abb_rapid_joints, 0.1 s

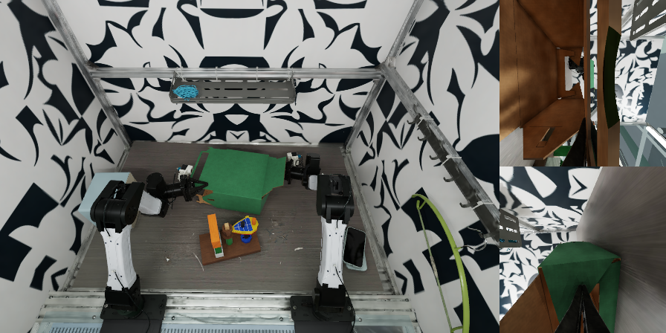R joints -3 141 87 22 -69 61, 539 -172 71, 34 92 -19, -8 -17 -98, 0. L joints -5 126 52 74 73 -90, 411 113 125, 23 -97 0, 1 0 100, 2. Camera -114 -63 914, 62 0 -78, 1 -100 1
T_ROB_R: MoveAbsJ [-2.8,140.5,87.5,21.7,-69.3,61.1], vmax, fine, tool0;
T_ROB_R: g_MoveTo 0.0;
T_ROB_L: MoveAbsJ [-4.6,126.1,52.3,74.0,72.6,-90.1], vmax, fine, tool0;
T_ROB_L: g_MoveTo 2.5;

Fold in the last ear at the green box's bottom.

T_ROB_R: MoveAbsJ [-1.4,139.7,86.2,24.1,-68.3,63.1], vmax, fine, tool0;
T_ROB_L: MoveAbsJ [-4.8,126.2,52.6,73.7,73.4,-90.6], vmax, fine, tool0;
T_ROB_L: g_MoveTo 0.0;
